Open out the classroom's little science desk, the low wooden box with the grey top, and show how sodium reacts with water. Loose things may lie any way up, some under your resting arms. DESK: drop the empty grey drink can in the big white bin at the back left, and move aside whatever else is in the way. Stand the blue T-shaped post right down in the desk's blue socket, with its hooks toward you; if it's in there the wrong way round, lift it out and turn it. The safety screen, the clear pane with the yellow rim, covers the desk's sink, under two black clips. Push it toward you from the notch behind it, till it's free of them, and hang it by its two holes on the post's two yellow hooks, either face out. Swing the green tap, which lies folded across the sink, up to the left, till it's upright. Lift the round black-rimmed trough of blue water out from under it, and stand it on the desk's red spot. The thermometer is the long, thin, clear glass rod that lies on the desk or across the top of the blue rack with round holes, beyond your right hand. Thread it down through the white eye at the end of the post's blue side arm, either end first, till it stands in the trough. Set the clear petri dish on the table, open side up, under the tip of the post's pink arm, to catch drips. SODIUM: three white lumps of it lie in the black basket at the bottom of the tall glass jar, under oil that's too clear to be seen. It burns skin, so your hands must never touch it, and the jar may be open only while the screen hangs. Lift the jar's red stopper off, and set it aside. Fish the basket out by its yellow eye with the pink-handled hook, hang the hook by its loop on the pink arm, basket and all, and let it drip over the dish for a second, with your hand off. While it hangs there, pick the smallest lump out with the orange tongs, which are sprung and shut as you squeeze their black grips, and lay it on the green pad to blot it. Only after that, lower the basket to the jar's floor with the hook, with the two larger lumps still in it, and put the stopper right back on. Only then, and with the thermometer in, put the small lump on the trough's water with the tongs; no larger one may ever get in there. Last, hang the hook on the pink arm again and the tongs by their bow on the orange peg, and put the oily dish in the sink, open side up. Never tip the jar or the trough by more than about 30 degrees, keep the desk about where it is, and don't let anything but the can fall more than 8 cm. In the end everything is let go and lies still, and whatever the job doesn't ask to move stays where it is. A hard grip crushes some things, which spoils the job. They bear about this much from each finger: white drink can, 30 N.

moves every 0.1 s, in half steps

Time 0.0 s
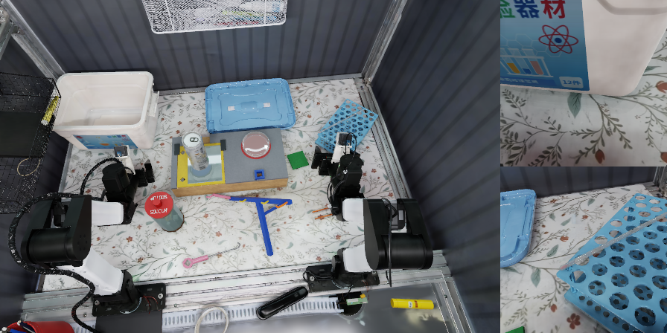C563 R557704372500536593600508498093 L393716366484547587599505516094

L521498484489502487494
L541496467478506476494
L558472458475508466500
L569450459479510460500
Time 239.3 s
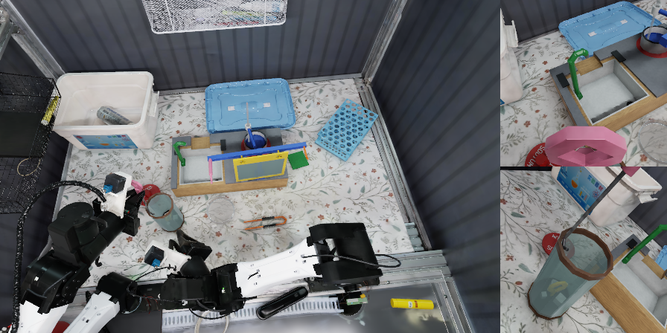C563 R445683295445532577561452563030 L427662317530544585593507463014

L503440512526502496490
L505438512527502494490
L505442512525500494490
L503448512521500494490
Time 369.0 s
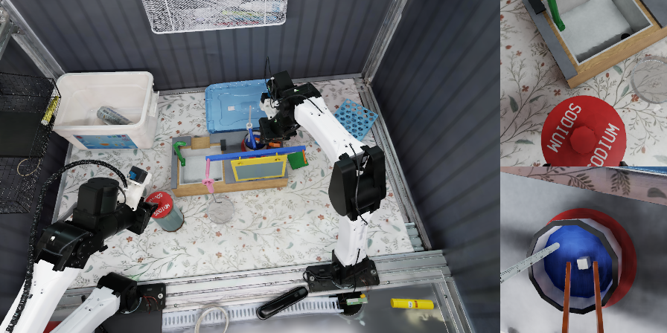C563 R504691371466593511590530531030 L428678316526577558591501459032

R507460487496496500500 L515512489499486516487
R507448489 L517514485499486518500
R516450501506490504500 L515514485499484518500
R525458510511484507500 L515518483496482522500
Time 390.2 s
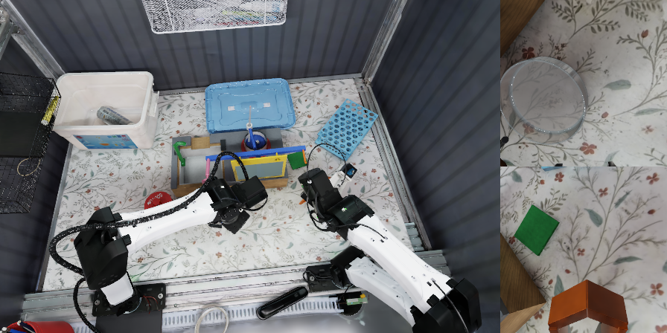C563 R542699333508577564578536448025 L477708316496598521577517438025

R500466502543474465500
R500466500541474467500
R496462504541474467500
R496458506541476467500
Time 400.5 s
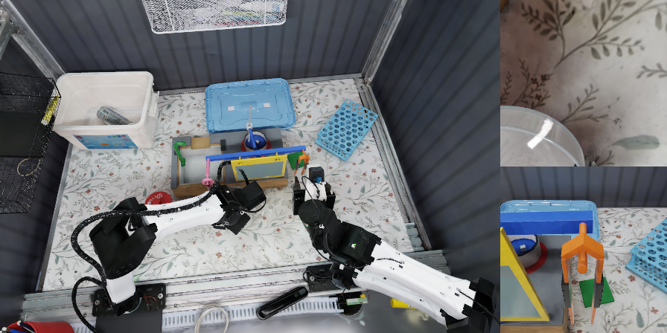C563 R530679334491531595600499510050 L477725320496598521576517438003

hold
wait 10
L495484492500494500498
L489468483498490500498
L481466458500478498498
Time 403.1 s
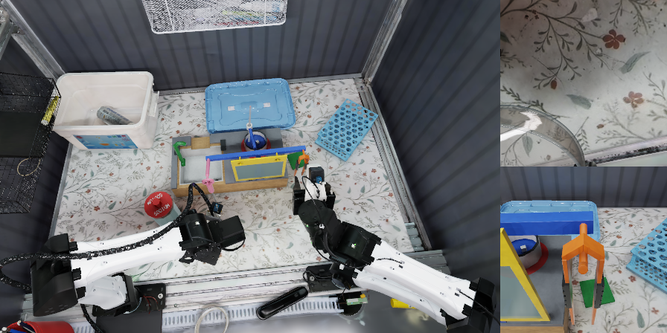C563 R530679334491531595599499510050 L458703292487598516594517472003

L403376488500458502498
L407380505500458498498
L410398527499462490498
L417412539499466484498
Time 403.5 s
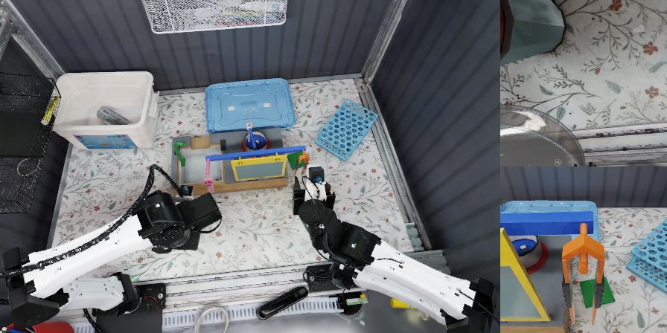C563 R530679334491531595599499510050 L447685297489598516599512494003

L426434550500474478498
L440448551500482476498
L461466535500492480498
L469472538501492482498
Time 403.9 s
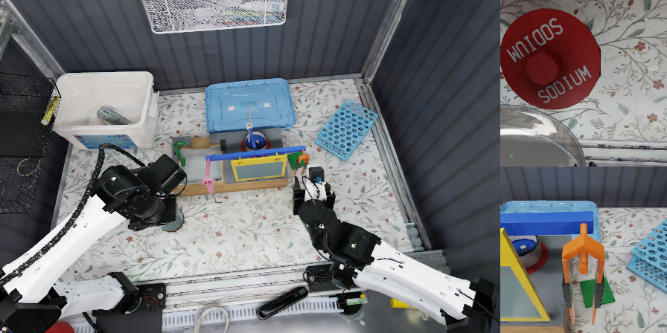C563 R530679334491531595599499510050 L437679307496599515599503511003

L468474546506486480498
L465472557508480481498
L468478570507476483498
L480484577507478485498
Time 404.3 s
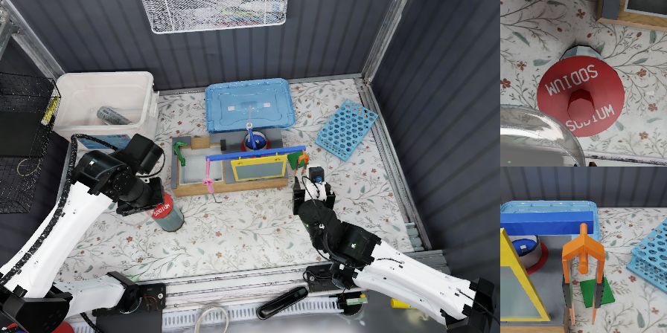C563 R530679334491531595599499510050 L430676316500599515597496526003

L483488585507476485498
L493490560507484487498
L497490562509482489498
L499494568509478491498
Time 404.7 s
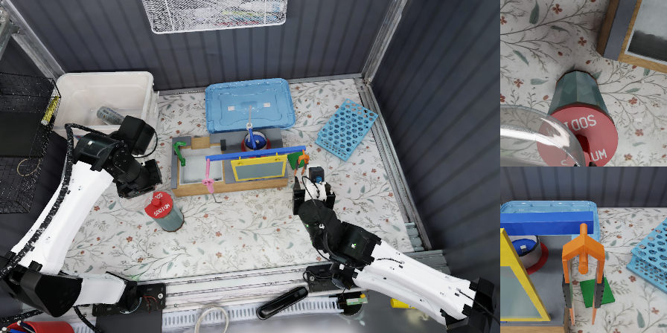C563 R530679334491531595599499510050 L427677327501599515593493537003

L495496586509470491498
L503502593507464491498
L513502591507462491498
L521500586509462491498
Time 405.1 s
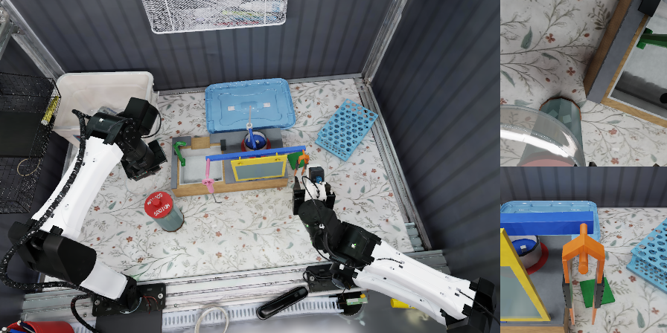C563 R530679334491531595599499510050 L427679341500599515586492551003

L532504577509460491498
L543508570511458493498
L549508564511458493498
L556522553513456493498
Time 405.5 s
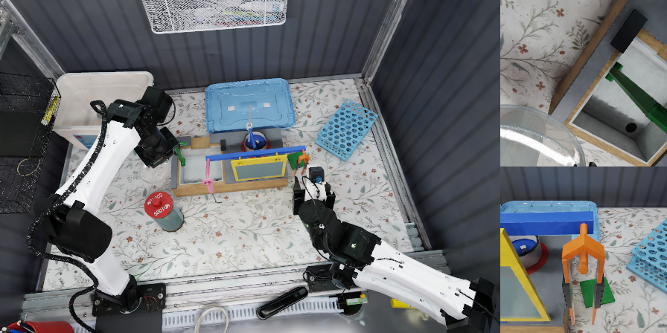C563 R530679334491531595599499510050 L434683352500599516575489566003

L555530539513456493498
L540524525512462495498
L533530511508468497498
L524532500504474500498
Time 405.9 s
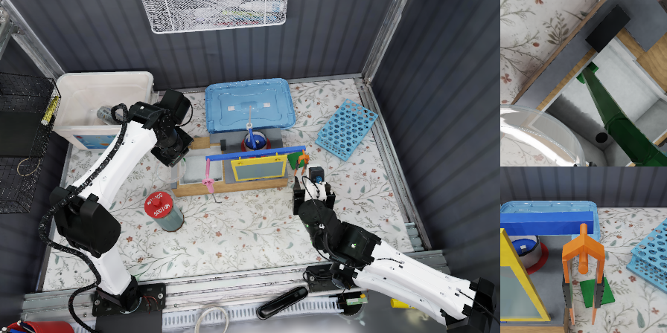C563 R530679334491531595599499510050 L441689355499598519563486576003

L521534494502480500498
L514526495502484500498
L514518497502490502498
L512514501500492502498
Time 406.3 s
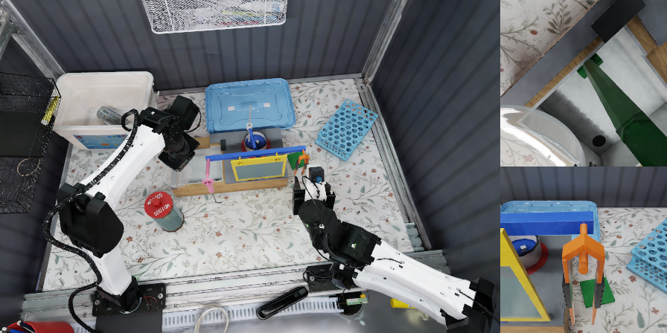C563 R530679334491531595599499510050 L444693354498598518559487580003

L514512499
L512506505
L513496509504498500498
L513490515
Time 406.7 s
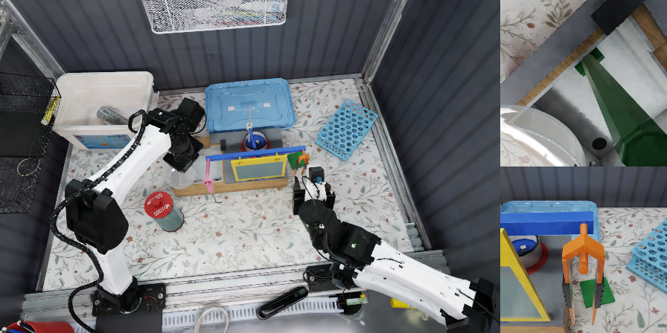C563 R530679334491531595599499510050 L446696355497599516558489581003

L515488515
L509488511
L506488504
L502488502
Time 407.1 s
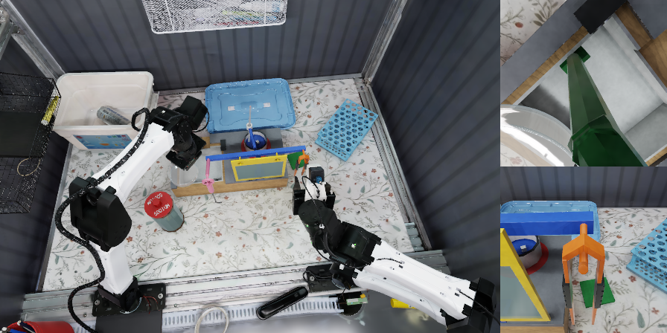C563 R530679334491531595599499510050 L447696357498599517558488580003

L500488502
L500488502
L500488500
L500490500
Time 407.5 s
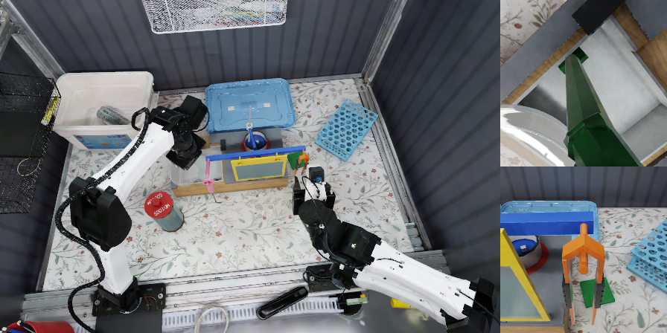C563 R530679334491531595599499510050 L447695357497598518558487580003

L500490500
L500492500
L500492500
L498494498
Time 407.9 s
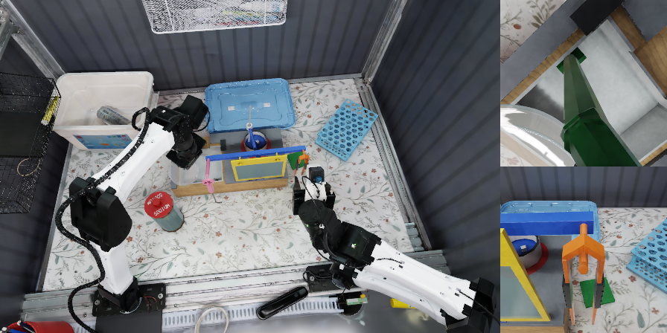C563 R530679334491531595599499510050 L447695357497598518558487581003

L500494498
L500494498
L500494498
L500494498
L500496498
L500496500
L500496500
L500496500
L500496500
L509498507500498500498
L517500515498494502498
L528504524496492502498
L532522529492494503498
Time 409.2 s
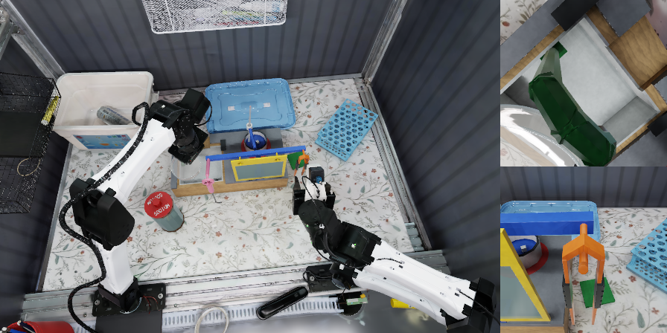C563 R530679334491531595599499510050 L451689360499597522556482581003

L528542524487496507498
L524544522485498507498
L522538520487498507498
L522532520489498507498
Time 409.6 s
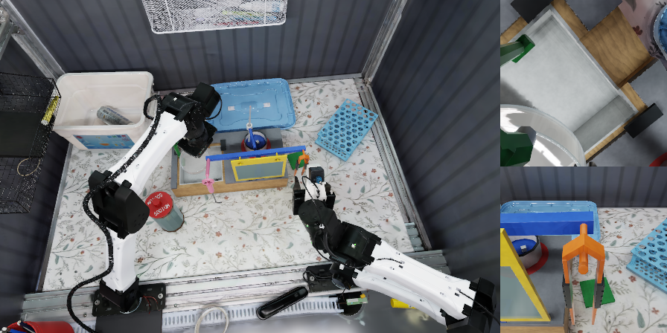C563 R530679334491531595599499510050 L456690365498598521555483582003

L522534522492500505498
L524536524492500503498
L515538515492500505498
L505540506490500505498
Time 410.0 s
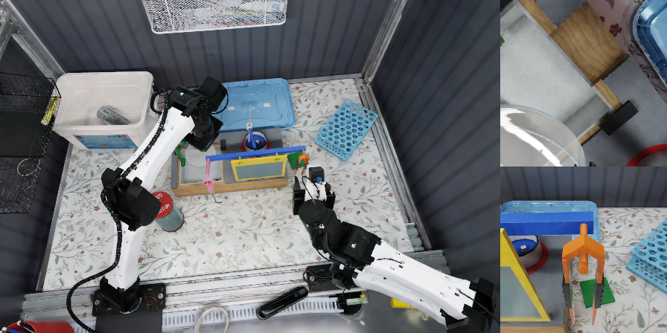C563 R530679334491531595599499510050 L460690370499597523555481581003

L504556506494500504498
L507570519498500502498
L505584518
L502576520
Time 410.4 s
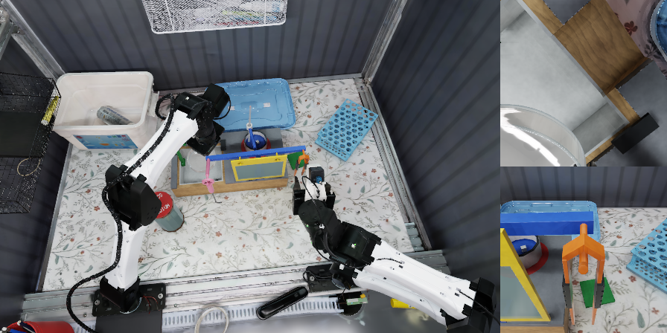C563 R530679334491531595599499510050 L460698369497598519556486582003

L501572518
L499562516
L499550516504500498498
L499536516506500496498
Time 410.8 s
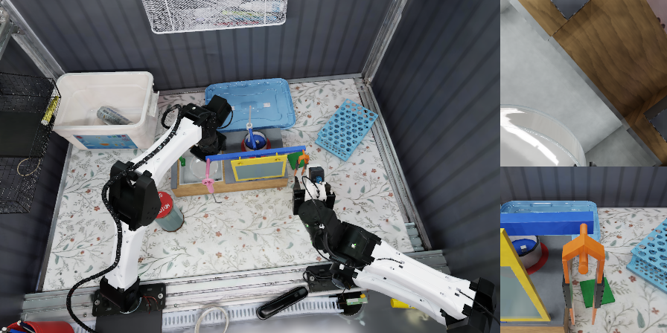C563 R530679334491531595599499510050 L460709369496598518556487582003

L499524514
L495528508
L493524507502500500498
L493520507
